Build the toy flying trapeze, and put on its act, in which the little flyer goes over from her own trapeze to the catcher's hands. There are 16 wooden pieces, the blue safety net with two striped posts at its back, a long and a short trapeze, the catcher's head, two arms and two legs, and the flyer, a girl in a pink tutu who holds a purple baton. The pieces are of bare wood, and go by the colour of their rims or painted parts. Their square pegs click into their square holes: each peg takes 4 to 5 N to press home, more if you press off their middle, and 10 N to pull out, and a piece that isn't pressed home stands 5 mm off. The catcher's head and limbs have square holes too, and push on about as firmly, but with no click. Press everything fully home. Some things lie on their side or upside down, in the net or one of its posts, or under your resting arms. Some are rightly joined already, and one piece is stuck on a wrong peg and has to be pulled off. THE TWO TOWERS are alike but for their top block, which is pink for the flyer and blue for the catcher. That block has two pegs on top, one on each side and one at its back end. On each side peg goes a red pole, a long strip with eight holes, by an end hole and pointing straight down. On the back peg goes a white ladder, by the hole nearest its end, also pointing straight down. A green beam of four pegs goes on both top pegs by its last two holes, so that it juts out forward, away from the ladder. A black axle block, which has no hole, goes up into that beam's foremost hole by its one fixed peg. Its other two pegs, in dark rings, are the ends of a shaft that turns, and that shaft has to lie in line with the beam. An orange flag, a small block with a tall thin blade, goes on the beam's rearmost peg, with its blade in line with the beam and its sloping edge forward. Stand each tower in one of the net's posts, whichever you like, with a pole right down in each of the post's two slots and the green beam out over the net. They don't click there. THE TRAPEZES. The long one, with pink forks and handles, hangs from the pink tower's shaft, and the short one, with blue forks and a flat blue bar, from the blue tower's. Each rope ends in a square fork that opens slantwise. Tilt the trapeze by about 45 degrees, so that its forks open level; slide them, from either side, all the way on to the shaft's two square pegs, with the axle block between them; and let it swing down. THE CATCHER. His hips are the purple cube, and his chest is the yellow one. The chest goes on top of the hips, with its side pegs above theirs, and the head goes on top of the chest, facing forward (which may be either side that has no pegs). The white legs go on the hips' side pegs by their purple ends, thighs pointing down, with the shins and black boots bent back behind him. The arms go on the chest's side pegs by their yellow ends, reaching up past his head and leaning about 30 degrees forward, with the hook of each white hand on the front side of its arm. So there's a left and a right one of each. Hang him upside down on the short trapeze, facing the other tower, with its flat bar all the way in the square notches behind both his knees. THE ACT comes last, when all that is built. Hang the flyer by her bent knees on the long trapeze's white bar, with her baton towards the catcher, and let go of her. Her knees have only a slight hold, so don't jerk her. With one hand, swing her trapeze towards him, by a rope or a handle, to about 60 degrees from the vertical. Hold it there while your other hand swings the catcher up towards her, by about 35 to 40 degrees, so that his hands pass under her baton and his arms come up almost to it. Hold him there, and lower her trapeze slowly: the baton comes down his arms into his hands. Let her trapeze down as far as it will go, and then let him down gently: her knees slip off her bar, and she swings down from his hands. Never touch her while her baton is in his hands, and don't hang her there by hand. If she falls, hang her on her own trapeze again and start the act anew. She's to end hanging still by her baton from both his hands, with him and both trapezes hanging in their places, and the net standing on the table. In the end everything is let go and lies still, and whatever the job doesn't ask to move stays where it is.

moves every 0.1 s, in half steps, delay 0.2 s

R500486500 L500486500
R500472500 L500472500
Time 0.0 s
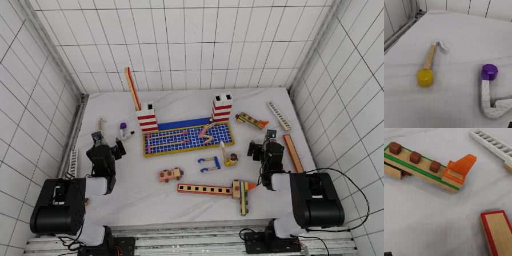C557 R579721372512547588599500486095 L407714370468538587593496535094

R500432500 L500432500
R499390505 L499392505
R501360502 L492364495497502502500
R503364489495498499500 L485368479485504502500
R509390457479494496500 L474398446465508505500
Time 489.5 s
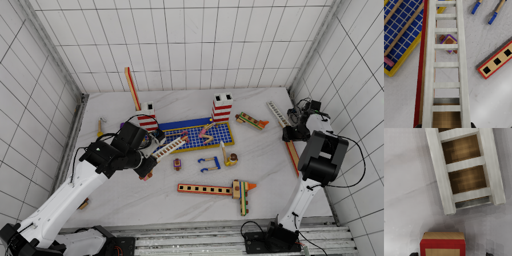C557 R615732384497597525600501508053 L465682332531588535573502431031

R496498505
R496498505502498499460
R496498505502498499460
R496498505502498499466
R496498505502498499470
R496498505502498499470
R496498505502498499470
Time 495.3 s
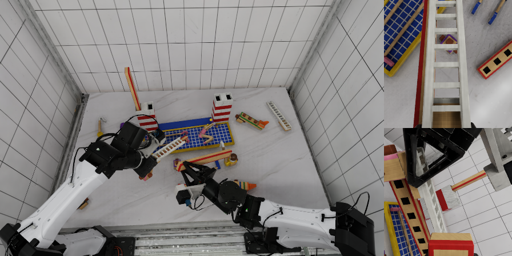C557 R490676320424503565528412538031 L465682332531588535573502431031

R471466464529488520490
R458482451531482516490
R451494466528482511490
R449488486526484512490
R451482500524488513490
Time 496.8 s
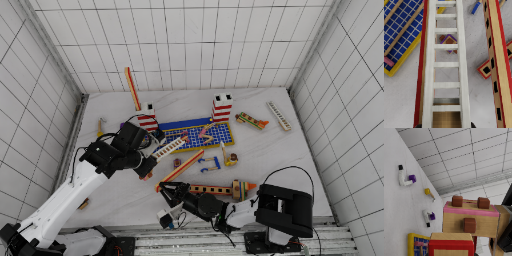C557 R471695314412501548512404525031 L465682332531588535573502431031

R488460519507502515490
R492456514507502515490
R493452511508502516490
R495452510508502516490
R495452510508502516490
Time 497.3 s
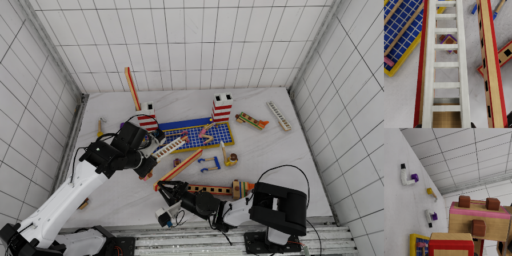C557 R470696315412502548511404525031 L465682332531588535573502431031

R495452510507502515490
R495452510507502515490
R495452510507502515490
R495454510507502515490
R495454510507502515490
R495454510507502515490
R495454510507502515490
R495454510507502515490
R498458508507502515490
R501470506505500511490
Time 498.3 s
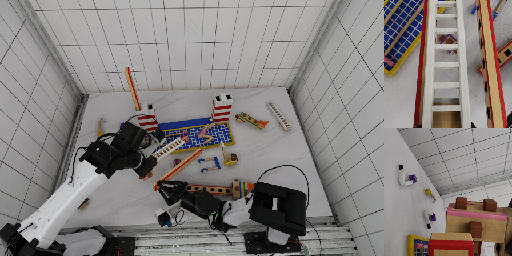C557 R469693316412498548515404524031 L465682332531588535573502431031

R502482503503500505490
R501488502
R500490500
R500492500
R500492500
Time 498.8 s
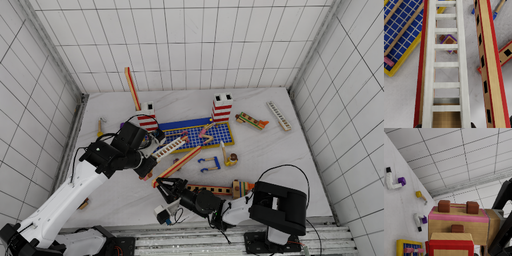C557 R469691316412495548517404522031 L465682332531588535573502431031

R500492500
R500492500
R500490500
R500492500
R500492500
R503492501
R502492499
R501496502 L502504496501500497490
R500500504500500500490 L505506492501498495490
R500502504 L506506494500498493490
L511502495502498492490
L517498497502500492490
L518498496502500492490
L517496497501500495490
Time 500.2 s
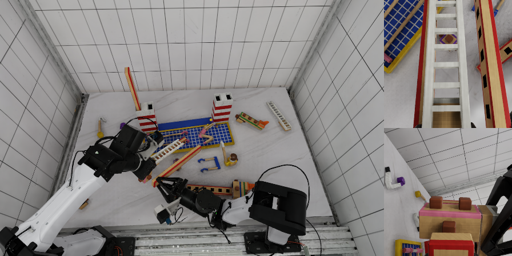C557 R469691317412495548517404522031 L464684331531588536574501433031

L518496496501502495490
L517496497
L513496499
L513498499
L512498500
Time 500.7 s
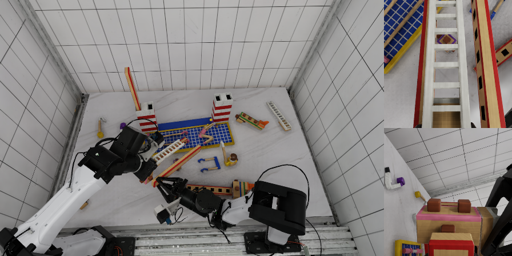C557 R469691317412495548517404522031 L465684330532588536575500433031

L512498500
L512496500
L512496500
L512496500
L512496500
L512496500
L508496502
L505498501
hold
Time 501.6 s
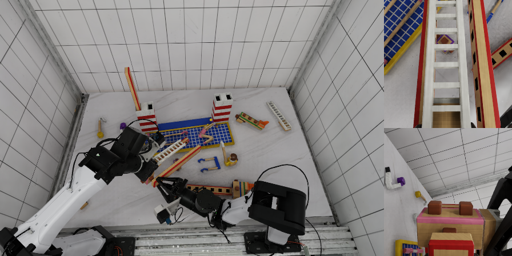C557 R469691317412495548517404522031 L467684330533587536574500433031

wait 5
L503500498
hold
L503500498
L503500498
hold
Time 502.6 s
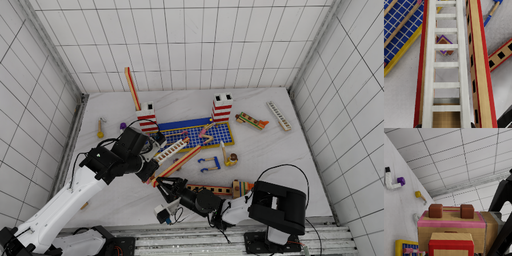C557 R469691317412495548517404522031 L467684330533587536574499433031

L503500498
L502500499
L503500498
hold
hold
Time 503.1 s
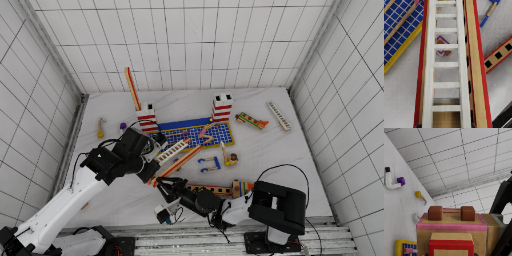C557 R469691317412495548517404522031 L468684329534587536574499432031

L499502503
hold
R499500503 L502502499499502498490
R499500503 L504502495
R500498504500502500490 L507500493496504498490
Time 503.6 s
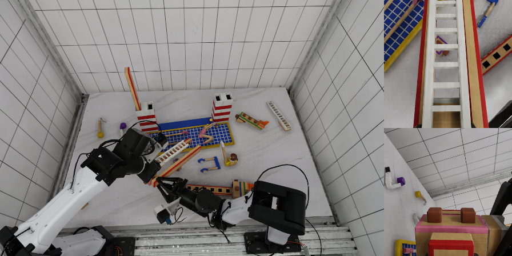C557 R469691317412495548517404522031 L469684329534587536574499432031

R500498504 L508500490495504496490
R500498504 L506500491495502496490
R500498504 L506500491495502496490
R500498500 L502500496497502499490
R499498498 L498500501500500500490
R498498497500498500490 L495500503501500502490
L495500503
L495500503
L497500502
hold
R501498506500504500490 L515500482494504494490
R501498513499506498490 L534500463487510487490
R504498521499510498490 L544498450479514480490
R505498527499512498490 L555498436473518474490
R504498526500512500490 L551498441473516474490
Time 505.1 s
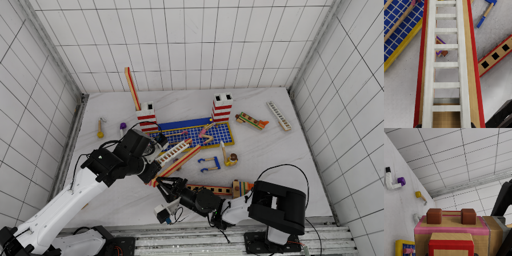C557 R469692317412496548517404523031 L470684328535587535573498432031

R504498526500512500490 L549498442474516476490
R504498526499512498490 L548496445474518476490
R504498526499512498490 L548498445474520476490
R504498526499512498490 L550498444474520476490
R504498518500508500490 L538498455480516482490
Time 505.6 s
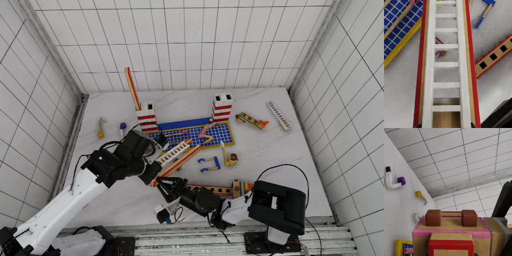C557 R469692317412496548517404522031 L470684328535587536574498432031

R504498514500506500490 L530500465484512486490
R502498511 L524500474487510489490
R502498508500504500490 L518500480490508492490
R502498508 L518500480490508492490
R501498506 L516500483492508495490
R502498503500502500490 L510500489495506496490
R501498502 L507500493496504498490
R502498499500500500490 L503500498498502501490
R501498497 L498500501501502502490
R500498496 L498500504
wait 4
R503498501500500500515
R503498501500500500515
R503498501500500500514
hold
hold
hold
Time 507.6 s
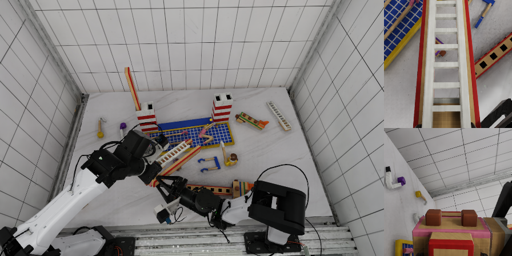C557 R469692317412496548517404522045 L470684328535586536573498432031

R514500492
R528502485
R553508472
R570514462
R566508462
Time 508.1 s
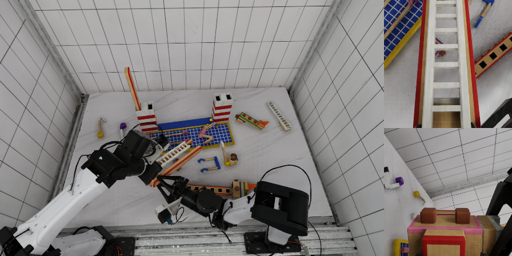C557 R474691315412496548517404522045 L470684328535587535573498432031

R552498470
R545472477496502512500
R548456478490502518500
R540448489476502522500
R530450503464500522500
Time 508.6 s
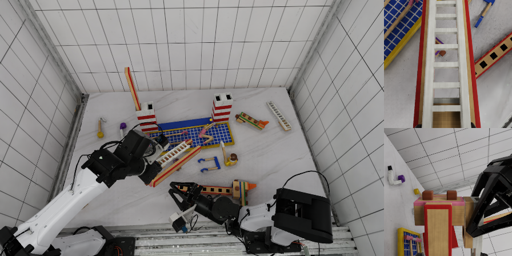C557 R484683309413488547525406523045 L470684328535587535573498432031

R514470519451500516500
R499482529445498510500
R492484537442498509496
R491486538440496509500
R492490537438496510495
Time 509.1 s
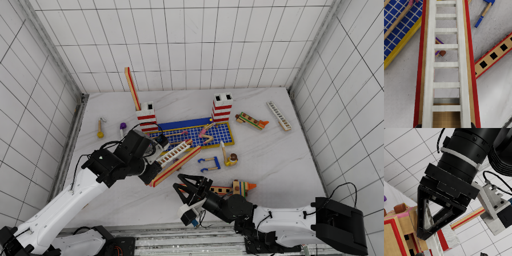C557 R488668313416484551542420543043 L470684328535587535573498432031

R493488535438494510500
R495488534439496511500 L497486507504500502490
R498486534439496511500 L491474512508500502490
R500486535439496511500 L485454526522502505490
R503484536438498514500 L480442533536504509490
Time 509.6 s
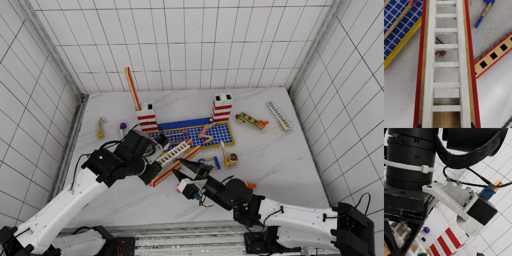C557 R488659320417489555550441564039 L470682328535586536573498432031

R506484534438498514500 L481438538546506514490
R508484533439498516500 L480434540553504514490
R511484533439500516495 L486430546560504515490
R513484532440500518495 L491426550564504513490
R513484529440502518500 L497432553567504513490
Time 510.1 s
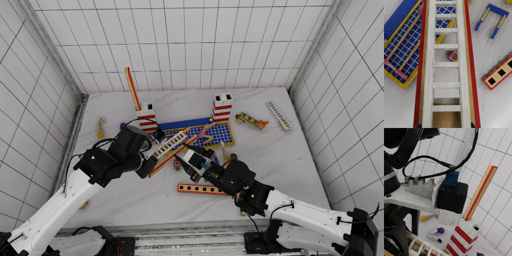C557 R491648329420496559558474577036 L466673335531578555570521432031

R514486531441502519500 L500440554567500513490
R514488531441504519500 L500448554565498514490
R515490533440504520500 L504444556566498511490
R514494534440504520495 L504440556569496509490
R512498535440506520495 L506436555571496508490
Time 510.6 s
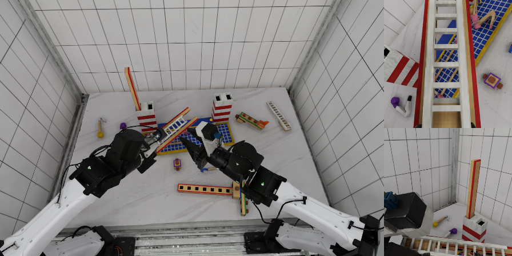C557 R495638335422500563563505578035 L466667342527561574564546439031

R512500535441506522500 L508436551572496507490
R512502535444506523500 L509432549573494505490
R513500537445508524500 L506432541575494504490
R513498537445508524500 L505430535575494501490
R511496540446510526500 L500426523575496501490
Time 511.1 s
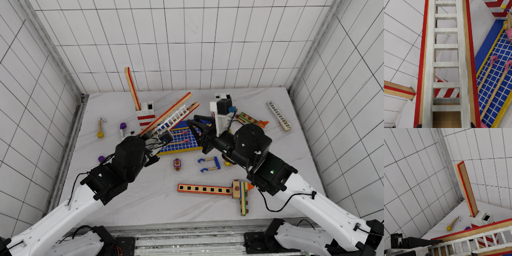C557 R501630343426506567563541566031 L468666351523534591555573459031

R512498542447510528500 L495422515577496500490
R509500546448512530500 L490418504579494499490
R507502550448512530500 L485418495578494497490
R499502559449512531500 L482420485576494498490
R495504564453512531500 L480422479572494498490
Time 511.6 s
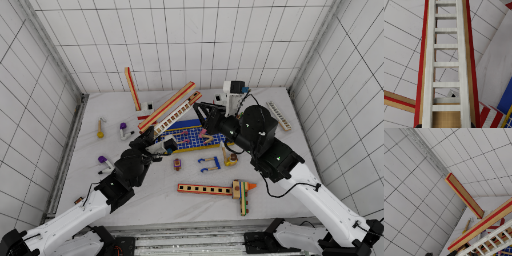C557 R505624350430509571558566548031 L469664354524505597548586483031

R491514550461508521500 L480428479558494495490
R484522543471504513500 L480432479550494493490
R480522536477502509500 L483438480541496491490
R479518539484502508500 L486452481534498491490
R480520536485502507500 L489466481526500493490
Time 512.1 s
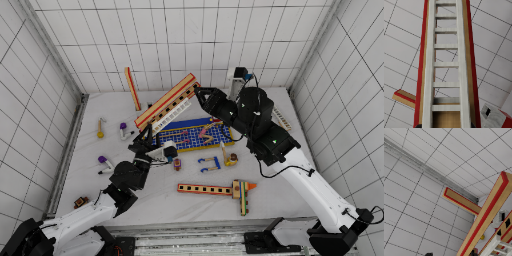C557 R504621360433512574548582531031 L467658353522478595544589510031

R482520532488502503500 L490472483522500494490
R486514527490502504500 L490476483520500495490
R485512526492502502500 L493482488517500494490
R485516526494502501500 L496486490516500495490
R482518525 L499488494516500495490
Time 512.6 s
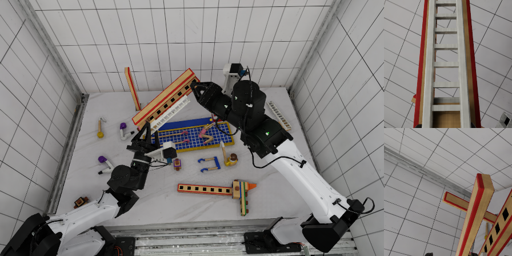C557 R502622364434513574546585527031 L467655352521471593543588518031

R484518524 L498488492513502494490
R486514520 L495486489512502493490
R489510513 L492482486512502493490
R491508512 L492484486509502492490
R493508511 L494488487507502493490
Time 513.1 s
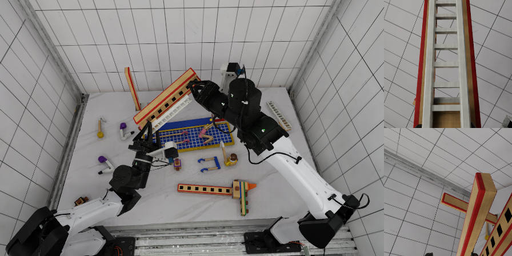C557 R500623366434514574546585525031 L468655353521468592543588521031

R493506511 L493492488506502494490
R491508512 L493492488506502494490
R491508512 L494492487506502494490
R491508512 L494492487507502493490
R491508512 L493492488506502494490
R493508511 L493492488506502494490
R492508510 L493492488506502494490
R497504507 L493492488506502494490
R498500504 L493492488506502494490
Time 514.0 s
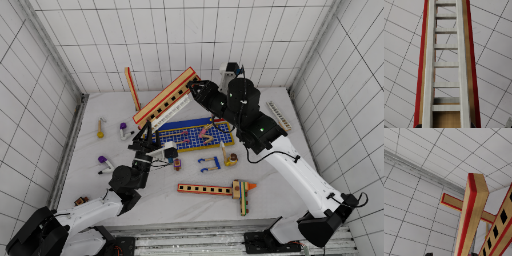C557 R500624367434515574546585524031 L468655353522467592543588521031

R498500504 L493492488506502494490
R498500504 L493492488506502494490
R498500504 L494490490506500494490
R498500504 L495488491506500494490
R498500504 L496488493506500494490
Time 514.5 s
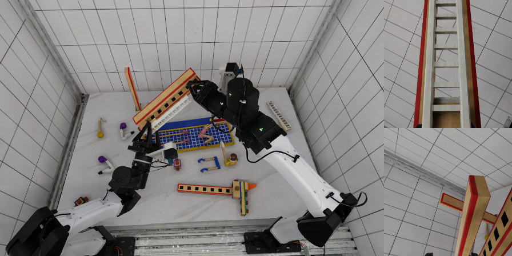C557 R500624367434515574546585525031 L467655352522467592543588522031

R498502504 L496490493
R498502504 L497494495
R498502504 L498498497
R498502504
R498502504
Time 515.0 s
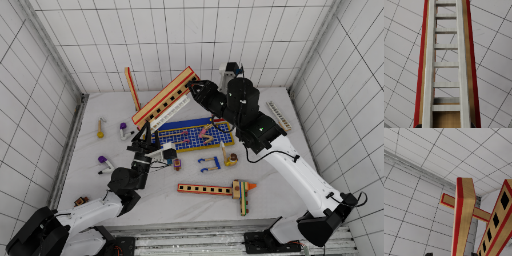C557 R499624367434514574546585525031 L467654352521464591545586523031

R498502504
R498502504
R493506511
R490508518 L500500500
R487512524498500501500
R489512523
R491508520497500502500
R493504516
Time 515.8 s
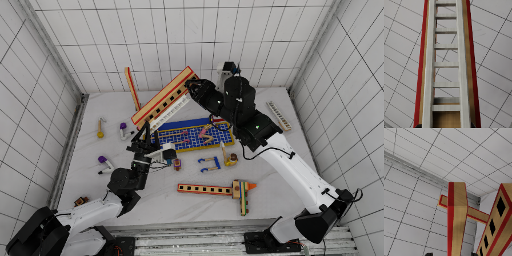C557 R498626370434515574546585524031 L467654351521464591545586524031

R495500510 L501504502
R496502512
R492504514 L501504502
R494504513 L501504502
R495504508 L501504502
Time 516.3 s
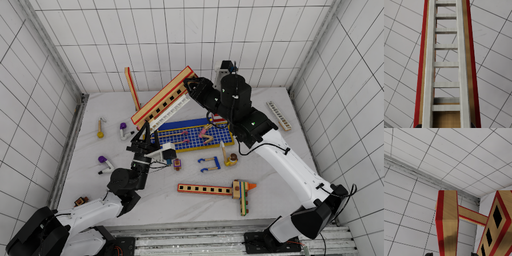C557 R496627373434515574546586523031 L467654351521463591545586524031

R498502504 L501504502
L501504502
L501504502
L501504502
L501504502
L501504502
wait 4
R498500504
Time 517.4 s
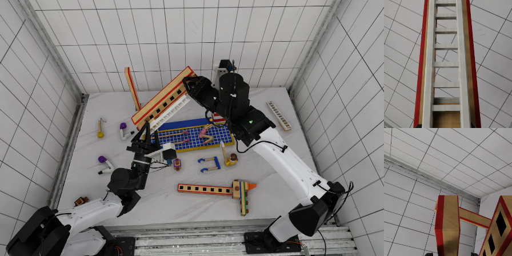C557 R496627374434515574545586523031 L467654351521464591545586524031

R494502506
R492502510
R488504512
R488504515
R487504513
R491502508
R493502507
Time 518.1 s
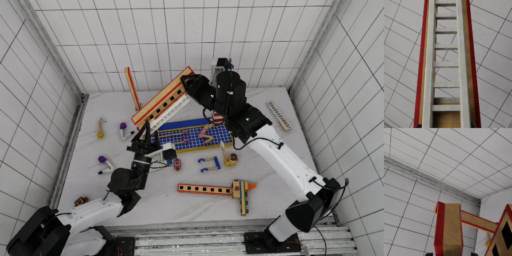C557 R494628377434515574545586523031 L467654351521464591545586524031

R491500508
R491500505
R490502506
R493504507
R494504506
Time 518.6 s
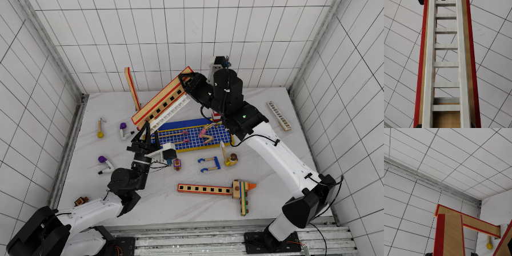C557 R492628378434515574545586523031 L467654351521464591545586524031

R497504502
hold
hold
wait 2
R498502501498500501469
R500502500498500501469
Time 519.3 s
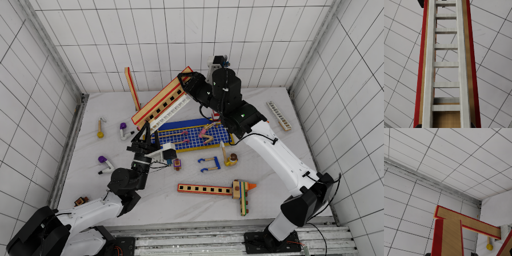C557 R492628379434515574545586523031 L467654351521464591545586524031

R500504500498500501486
R499502498498500501485
R500504500498500501485
R500502500
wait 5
L500498500500500500523
L500498500500500500523
L500498500500500500520
L503506501
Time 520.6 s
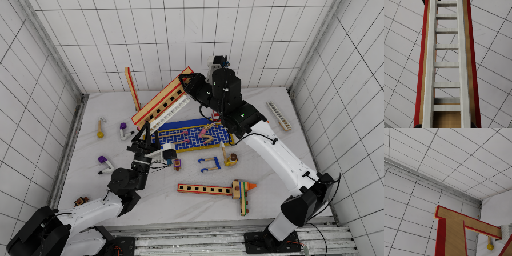C557 R492629379434516573545586522015 L466653351521462590547585525052

R501492497 L504510502494500506500
R501492497 L504510502494500506500
R501494497 L501516490494500506500
R502494499 L498524478494500506500
R502494499 L491536451494500506500
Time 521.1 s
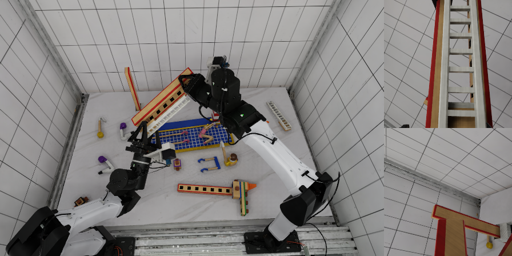C557 R492629379434516573545587521015 L466652351520462590547585525052

R502494499 L488544435494500506500
R502494499 L489540443495498508500
R502494499 L490534461495496508500
R503488498507500496490 L495526484495494510500
R502484496510500494490 L500526496493494511500
